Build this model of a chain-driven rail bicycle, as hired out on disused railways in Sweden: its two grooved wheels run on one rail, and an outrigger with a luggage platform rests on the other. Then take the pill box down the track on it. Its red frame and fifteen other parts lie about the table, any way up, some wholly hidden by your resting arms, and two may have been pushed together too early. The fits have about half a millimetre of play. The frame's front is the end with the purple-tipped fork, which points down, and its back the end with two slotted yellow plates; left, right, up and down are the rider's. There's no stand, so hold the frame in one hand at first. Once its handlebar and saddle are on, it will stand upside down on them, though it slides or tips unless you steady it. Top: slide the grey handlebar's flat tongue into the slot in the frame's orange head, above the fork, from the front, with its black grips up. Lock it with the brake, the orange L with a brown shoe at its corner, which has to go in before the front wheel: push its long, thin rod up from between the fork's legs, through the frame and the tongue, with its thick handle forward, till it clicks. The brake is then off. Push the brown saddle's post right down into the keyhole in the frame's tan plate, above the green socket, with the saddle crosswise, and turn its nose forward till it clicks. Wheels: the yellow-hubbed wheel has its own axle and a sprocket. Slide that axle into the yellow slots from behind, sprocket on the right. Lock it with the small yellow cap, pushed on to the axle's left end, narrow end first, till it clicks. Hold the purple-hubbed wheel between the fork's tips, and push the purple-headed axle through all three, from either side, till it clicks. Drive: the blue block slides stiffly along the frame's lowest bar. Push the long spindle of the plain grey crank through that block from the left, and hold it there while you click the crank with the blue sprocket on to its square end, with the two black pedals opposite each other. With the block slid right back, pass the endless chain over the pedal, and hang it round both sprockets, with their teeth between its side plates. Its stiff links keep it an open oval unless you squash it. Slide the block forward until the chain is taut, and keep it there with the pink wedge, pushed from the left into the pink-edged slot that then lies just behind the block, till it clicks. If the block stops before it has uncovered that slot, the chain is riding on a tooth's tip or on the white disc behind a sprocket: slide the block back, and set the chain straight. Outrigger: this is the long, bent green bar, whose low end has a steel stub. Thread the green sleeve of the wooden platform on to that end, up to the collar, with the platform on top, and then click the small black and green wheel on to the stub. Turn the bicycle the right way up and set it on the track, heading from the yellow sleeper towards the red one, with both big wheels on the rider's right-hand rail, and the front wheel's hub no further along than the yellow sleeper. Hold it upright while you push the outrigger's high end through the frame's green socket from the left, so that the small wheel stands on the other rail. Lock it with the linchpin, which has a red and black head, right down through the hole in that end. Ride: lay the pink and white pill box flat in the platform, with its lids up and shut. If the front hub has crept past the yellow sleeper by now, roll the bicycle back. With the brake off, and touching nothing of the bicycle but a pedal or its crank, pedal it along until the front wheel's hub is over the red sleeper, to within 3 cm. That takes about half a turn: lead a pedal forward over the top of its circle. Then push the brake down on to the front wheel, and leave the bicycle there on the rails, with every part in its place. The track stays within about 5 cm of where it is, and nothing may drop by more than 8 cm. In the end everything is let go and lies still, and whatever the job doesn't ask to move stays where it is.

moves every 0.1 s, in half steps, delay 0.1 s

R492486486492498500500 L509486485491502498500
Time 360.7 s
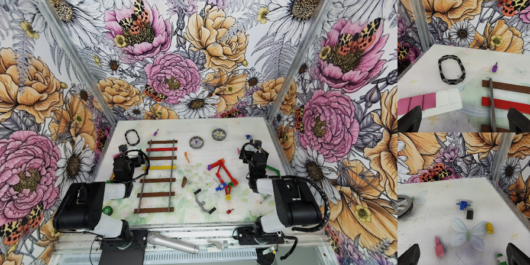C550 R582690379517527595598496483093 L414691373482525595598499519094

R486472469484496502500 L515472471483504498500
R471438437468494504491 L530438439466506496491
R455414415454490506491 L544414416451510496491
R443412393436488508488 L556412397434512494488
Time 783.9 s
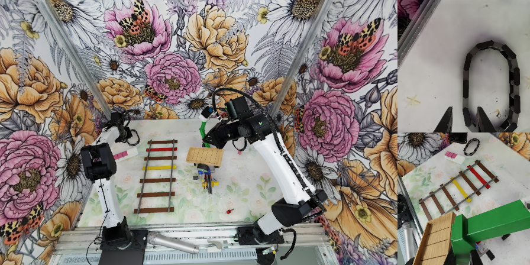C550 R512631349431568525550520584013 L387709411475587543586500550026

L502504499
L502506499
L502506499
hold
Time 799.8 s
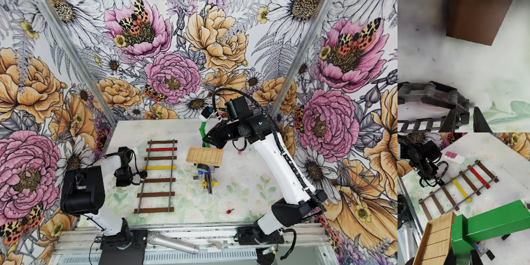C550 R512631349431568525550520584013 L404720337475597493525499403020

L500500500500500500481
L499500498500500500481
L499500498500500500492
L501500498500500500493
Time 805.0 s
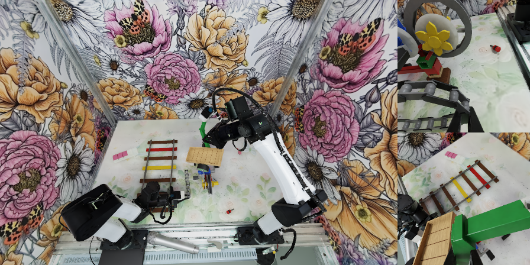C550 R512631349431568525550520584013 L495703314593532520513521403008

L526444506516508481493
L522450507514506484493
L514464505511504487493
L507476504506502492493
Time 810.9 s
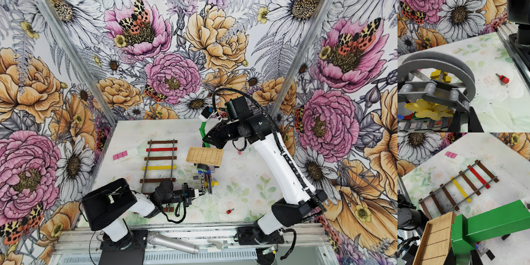C550 R512631349431568525550520584013 L514695317596520518511531406008

hold
L500502500
L502506499
L502512499502500499493
L501516502
L501514502
L498508501
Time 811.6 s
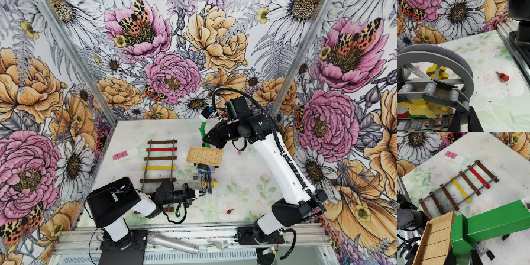C550 R512631349431568525550520584013 L514697317596521518511530405008

L498508501505500497493
L498506501
L496504499
L496500499
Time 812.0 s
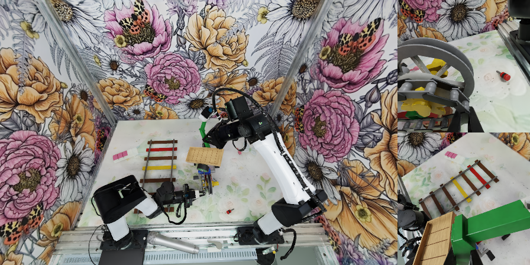C550 R512631349431568525550520584013 L514698317596520518511531406008

L495500497
L495502497
L495502497
L495502497
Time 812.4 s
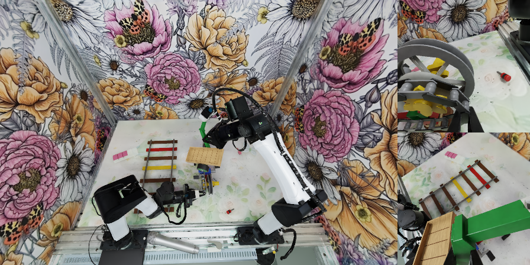C550 R512631349431568525550520584013 L514698317596519518511532406008

L495504497
L495504497
L498504499
hold
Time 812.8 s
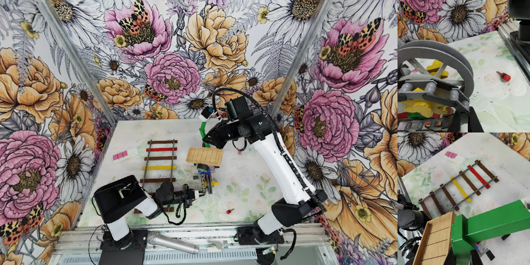C550 R512631349431568525550520584013 L514698317596519518512532406008

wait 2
L500500500500500500514
L500500500500500500508
L500498500500500500505
L501500502
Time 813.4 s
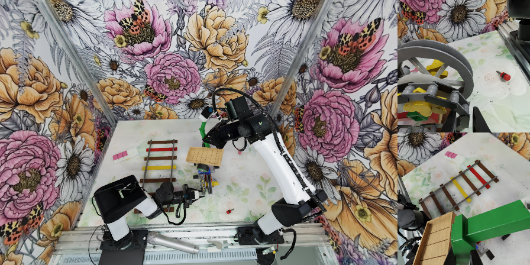C550 R512631349431568525550520584013 L514698317596519518511533406017

L491498498
L481496497
L460492490
L444480490
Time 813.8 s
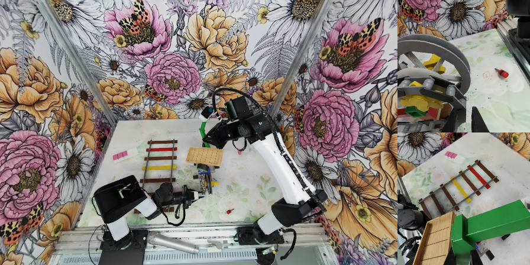C550 R512631349431568525550520584013 L512699316596521518511532406016

L437460496508500498505
L436448502515500502505
R497500488506492498490 L436430508524496512520
R492498477511484495490 L431426514526492522517
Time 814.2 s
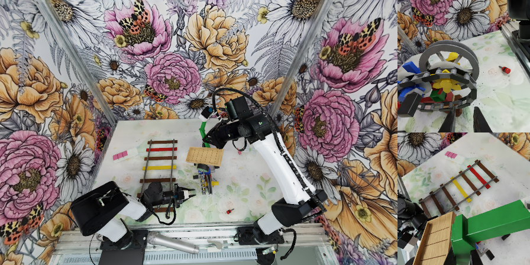C550 R512631349431568525550519584013 L502691317596516523516539409024

R486498456527470491490 L426424519523484533526
R480496433538456488490 L427432527514478540518
R479494419548448485490 L428432527505474542527
R482486422556446485490 L425438522497470544518
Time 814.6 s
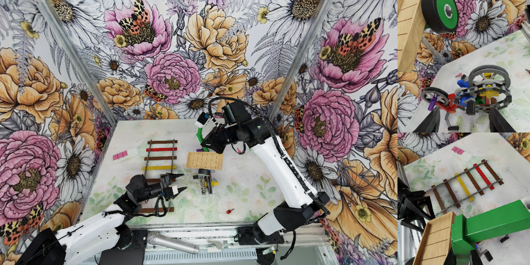C550 R510632342430569521538510592013 L491668322592512537522560423057

R489490443551454489490 L455446503488476540522
R492494463543464491490 L485448489484486535513
R496500486529480492490 L522464482480496528507
R496500499519488495490 L542472479481502522500
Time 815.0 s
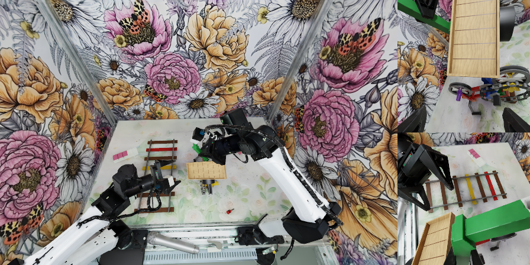C550 R508631331429568519515489598013 L487651323586522546521566428083

R497500505514494496490 L539484484483500515500
R498500507510498499490 L526486489488498509500
R498500507508500500490 L507488496491494504500
R497500505506500500490 L498488501494494502500
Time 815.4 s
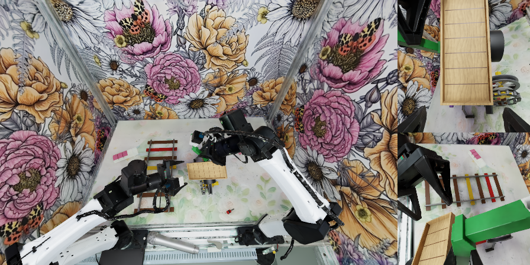C550 R508631331429568519511485598013 L494649321586532541513563424083

R499496502506500500490 L494488502496494499500
R498494501 L496486499496496499500
R500496500 L496484499
L497484497
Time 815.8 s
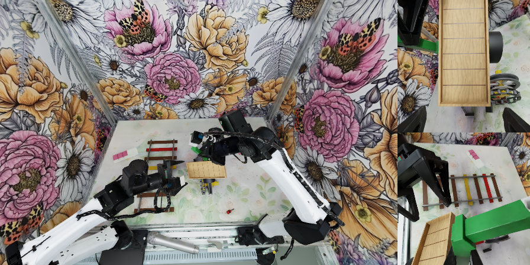C550 R507631332429568521511482598013 L494649321584533542514563423083

L498486499
L499494498
hold
hold
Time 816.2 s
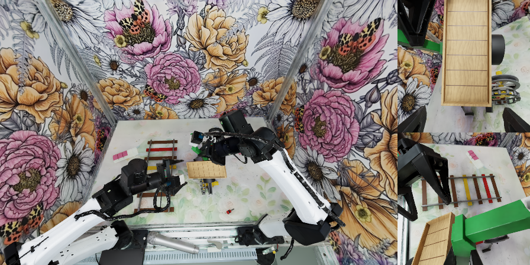C550 R508631332429567521511481598013 L494648321584533542515561422083

hold
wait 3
L509500502
L516504506
L528508511500502500500
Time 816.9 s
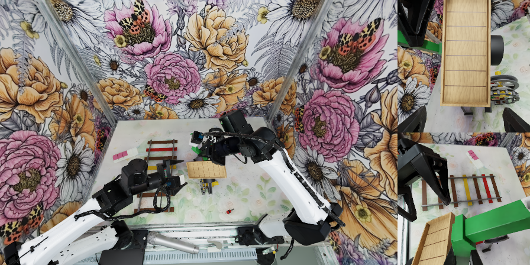C550 R508631332429567521511481598013 L494648320584534542515561422083

L534508518
L532502519
L529496517505500495500
L524490514506500492500
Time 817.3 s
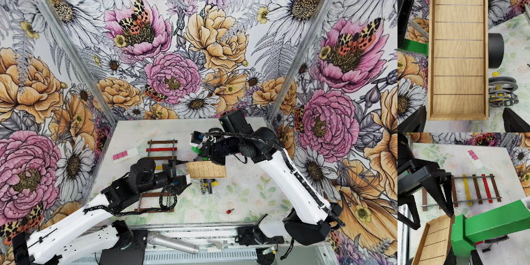C550 R508631332429567521511481598013 L499651322584537540512559420083

L522490515506500492500
L520492513505500495500
L520494513505500495500
L520496513
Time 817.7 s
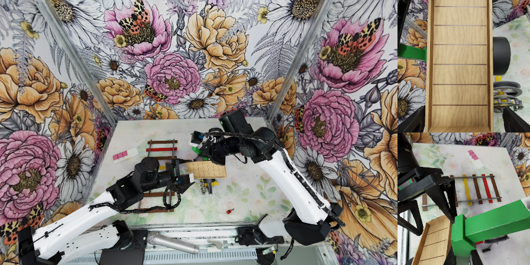C550 R508631332429567521511481598013 L501652323584536540512560421083

L515492511503500495500
L510490508
L506488507503498495500
L505488505505500495494
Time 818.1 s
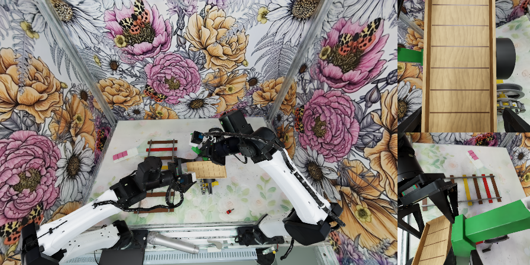C550 R508631332429567521511481598013 L503652324584536540512560421083

L505492505503500497494
L503494503
hold
hold
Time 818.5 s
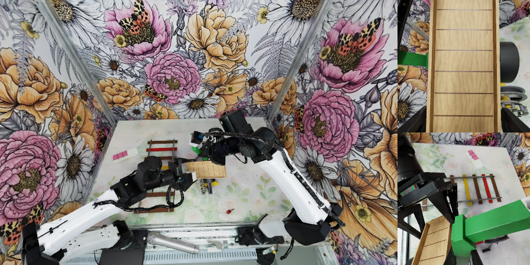C550 R508631332429567521511481598013 L504651325585534541513561422078

hold
L500500500502500499460
L500500500500500500460
L500500500500500500460
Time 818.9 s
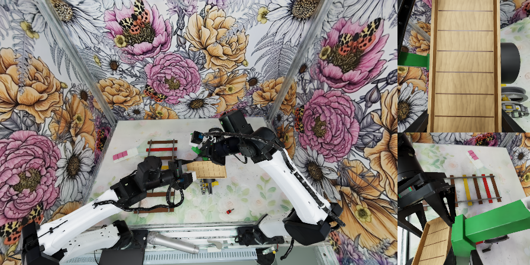C550 R508631332429567521511481598013 L504651325585534541514561422066

L500502500500500500460
L500500500500500500460
hold
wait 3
R500502500500500500532
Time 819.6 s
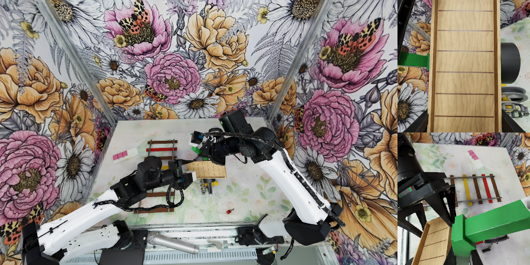C550 R508631332429567521511481598013 L504651325585534541514561422066

R500506500500500500532
R500506500500500500525
R503510497 L500490500
R505504495 L500486500505500495490
